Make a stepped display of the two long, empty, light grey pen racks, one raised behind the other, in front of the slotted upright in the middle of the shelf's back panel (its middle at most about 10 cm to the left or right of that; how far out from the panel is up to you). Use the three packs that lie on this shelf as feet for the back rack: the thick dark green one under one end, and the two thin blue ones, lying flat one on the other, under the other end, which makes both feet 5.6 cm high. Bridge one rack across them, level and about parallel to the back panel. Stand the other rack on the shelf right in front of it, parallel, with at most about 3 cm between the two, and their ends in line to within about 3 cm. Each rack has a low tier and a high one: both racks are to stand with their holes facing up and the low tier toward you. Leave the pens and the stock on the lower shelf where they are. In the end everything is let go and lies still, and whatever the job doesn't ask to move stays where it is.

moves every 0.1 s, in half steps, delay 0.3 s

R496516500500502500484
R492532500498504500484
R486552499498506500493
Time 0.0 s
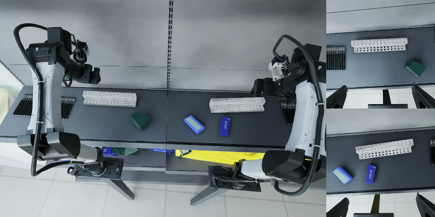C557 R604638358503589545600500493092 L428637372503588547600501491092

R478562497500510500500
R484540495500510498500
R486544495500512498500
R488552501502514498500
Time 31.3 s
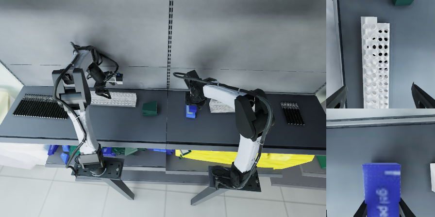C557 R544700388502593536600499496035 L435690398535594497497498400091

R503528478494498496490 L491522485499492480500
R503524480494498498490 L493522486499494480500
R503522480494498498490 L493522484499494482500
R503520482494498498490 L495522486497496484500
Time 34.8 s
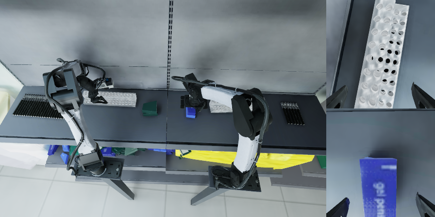C557 R544703385504595530600496498091 L426703399549587510514504401091

R547422521512466507500 L508508498
R565428516510456505500 L508506498
R572446506508448504500 L508506500
R572466498504442502500 L506506500
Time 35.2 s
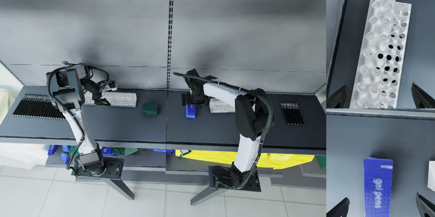C557 R547698386502595530600496506091 L429707399549587509513503401091

R570476496504438502500 L504506500
R566474500504436504500 L502504500
R564472502506436504500
R562470502506436504500
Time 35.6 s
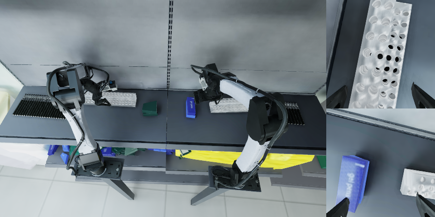C557 R560693388495595530597497526091 L429708398550586508514501401091

R560468504508436504500
R559466513510434505500
R559464523512434505500
R562472524512436505500
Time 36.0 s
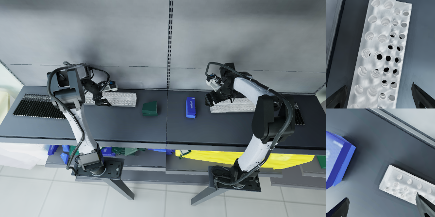C557 R573694387486596524586500551091 L429708398550586508514501401091

R563476522510436505500
R563476522510436505500
R566476526514436505500
R568478526514436505500
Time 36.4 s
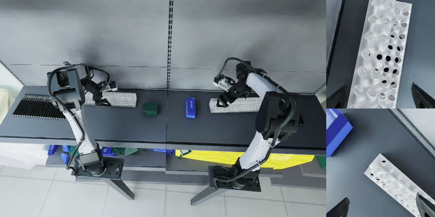C557 R585692387478596518568502573091 L429708398550586508514501401091

R568480524514438503500
R545480521514454503500
R539484520514458503500
R537486518512462503500
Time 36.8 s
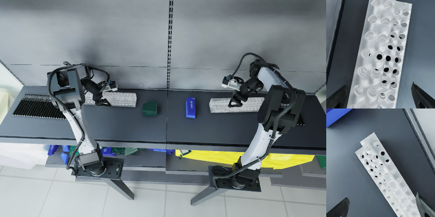C557 R597692388472595510545504589091 L429708398550586508514501401091

R543490519510464503500
R535492514510474503500
R527494514510478503500
R521492513508482502500
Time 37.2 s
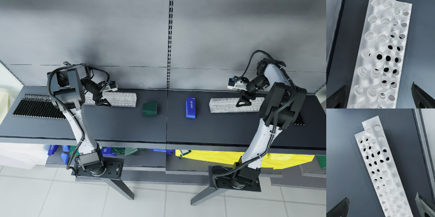C557 R604692389469595505525503597091 L429708398550586508514501401091

R519494513508486502500
R519496511506488502500
R517498509504494502500
R513500509504496502500
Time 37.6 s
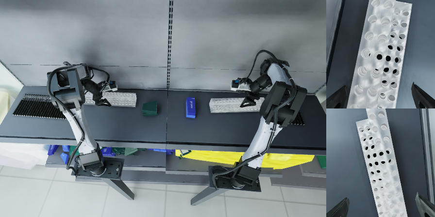C557 R608694390468595503514501599091 L429708398550586508514501401091

R510502507
R508498508
R508496506
R508496506
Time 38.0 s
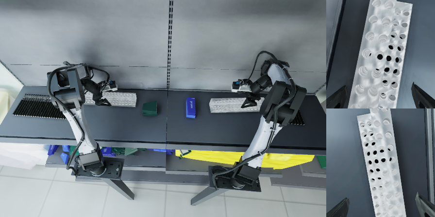C557 R609695390468595502509501600091 L429708399550586508514501401091

R508496506
R508496506
R506496506
R506494506
R502494506
R500492508
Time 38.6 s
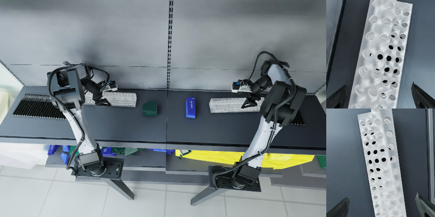C557 R610696390468595502509501600091 L429708399550586508514501401091

R498494506
R498496504
hold
hold
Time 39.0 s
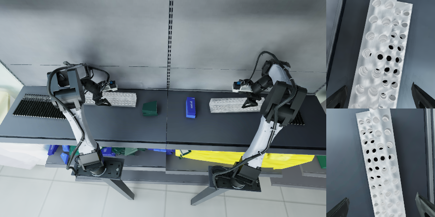C557 R611696391467594503510500600091 L429708399550586508514501401091

L500500500500500500460
L500500500500500500460
L502500500498500500460
L502502498498500500460
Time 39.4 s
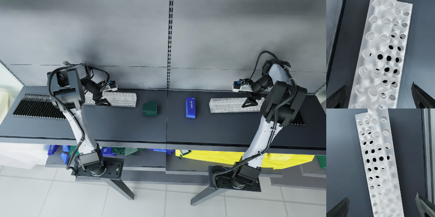C557 R611695391467594503510500600091 L429708399550586508514501401080

L502502496498500500460
L500502496498500500469
L500502496498500500469
L500502496498500500469
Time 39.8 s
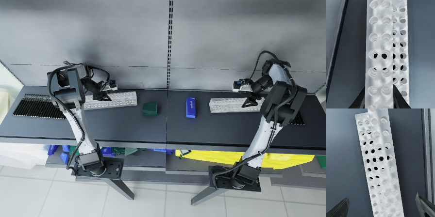C557 R611695391467594503510500600091 L429708399550586509514502401032

L500486496
L500470496
L498440498
L495412510506500502490
L495384516512500501490
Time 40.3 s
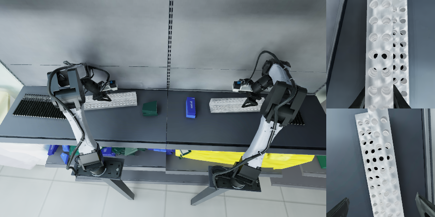C557 R611695391467594503510500600091 L429708398550586507514500401032

L495366516516500503490
L503372514518500503490
L511384511522500505490
L526408502520500503490
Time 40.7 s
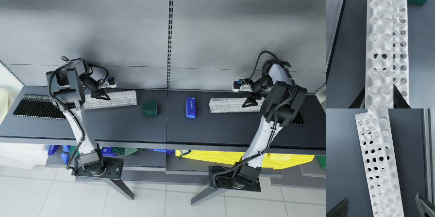C557 R611695391467594503510500600091 L430700396551586500514492401032

L542424492514502503490
L559438480512502501490
L572452470508500502490
L564464468506498500490
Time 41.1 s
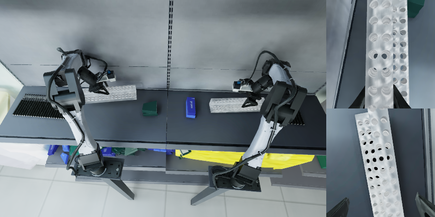C557 R611695391467594503510500600091 L432688397550587503512497401032

L564468470506496500490
L568472466506496500490
L564470466506496500490
L570468466506496498490
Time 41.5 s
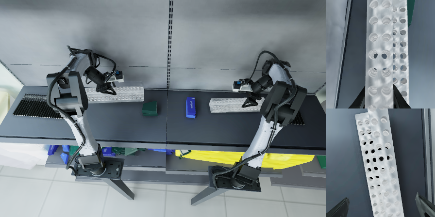C557 R611695391467594503510500600091 L444685393549587502508497400032

L572470466508496498490
L566474466506496498490
L570472464504496498490
L570474466506496498490
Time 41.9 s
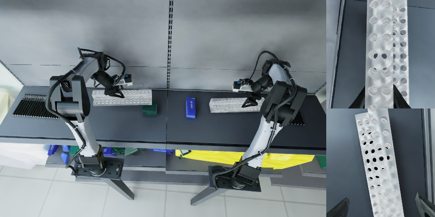C557 R611695391467594503510500600091 L455685388549587501506498400032

L564474468506496498490
L566474466506494498490
L568474468506494498490
L564476468504494498490
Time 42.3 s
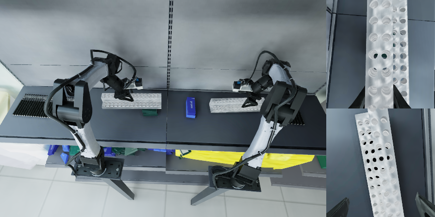C557 R611695391467594503510500600091 L467685383549587500503498400032

L566476466504494498490
L566476468506494498490
L562474468506494498490
L562474468504494496490
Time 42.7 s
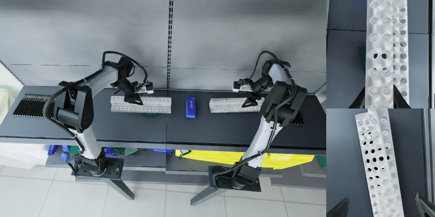C557 R611695391467594503510500600091 L480685377548588499501499400032

L566474470506494496490
L560474472506494496490
L562476470504494496490
L566476472504494498490
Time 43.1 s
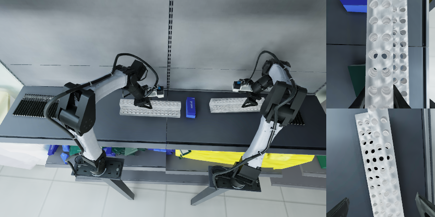C557 R611695391467594503510500600091 L492685372548588498499499400032

L563478478506494496490
L563484484506494496490
L562490490506494496490
L548502497506494498490
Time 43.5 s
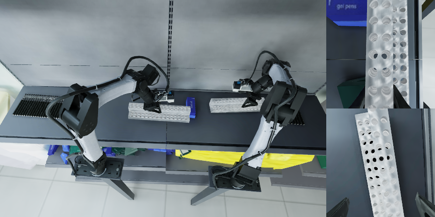C557 R611695391467594503510500600091 L503685366547588497497499400032

L538506506506494496490
L523524513506494494490
L511542511504494496490
L498546502
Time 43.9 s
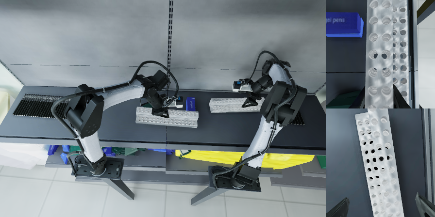C557 R611695391467594503510500600091 L512687361547588497496499400032

L492546498
L496536502
L498530504
L496528502
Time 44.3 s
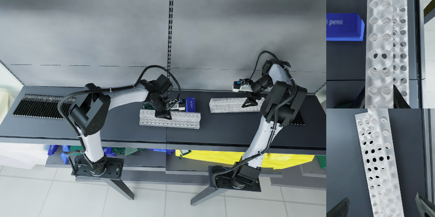C557 R611695391467594503510500600091 L515694362548588499496500400032

L496522502
L496516502
L496514502
L496514502
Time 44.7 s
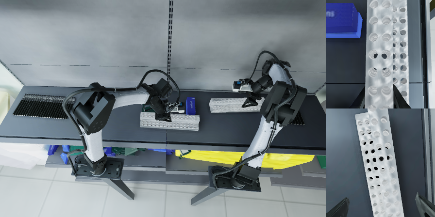C557 R611695391467594503510500600091 L515700363548588499497500400032

L496516502
L496512502
L496506502
L496500502
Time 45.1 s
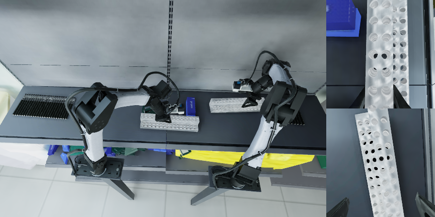C557 R611695391467594503510500600091 L515703363548588499497500400032

L498498504
L498498504
L498496502
L498494502
